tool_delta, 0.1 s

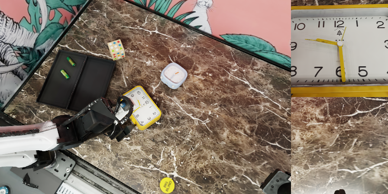R 353 567 -25, 28 87 40, 83 0 -57, 0. L -68 699 169, 59 70 40, 57 -1 -82, 87. Camera 753, 0 94 33, 100 0 0

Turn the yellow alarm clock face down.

R500500500500500500500 L519498476513475485459
